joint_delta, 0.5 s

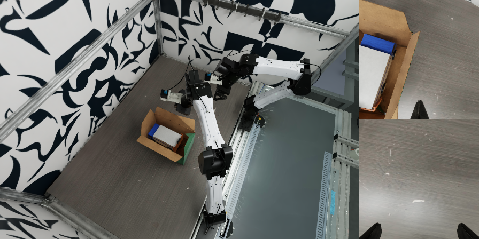R joints 9 60 54 -64 0 -2, 218 -268 160, 34 6 -94, 18 -98 0, 84. L joints -53 124 134 -76 -24 -65, 351 -41 233, 54 -4 -84, 24 -95 20, 0. Camera 127 384 944, 22 -45 -87, -90 -44 0

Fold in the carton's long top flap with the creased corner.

R500500500500500500499 L515559527523511520500
